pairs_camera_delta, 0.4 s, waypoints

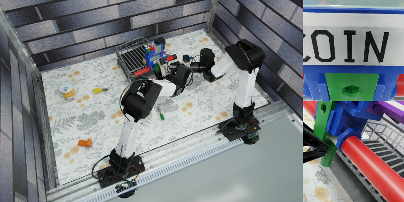R 109 -181 1163, -98 -5 17, 10 -96 28, 24. L 30 -151 1127, -52 -50 69, 84 -44 31, 24. Camera 955, 0 -59 -81

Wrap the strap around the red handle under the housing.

R: position x=+0 y=+0 z=+0 grip=-1 | L: position x=+0 y=+4 z=+3 rotation rx=-0.6 ry=-0.4 rz=+0.1 grip=-10
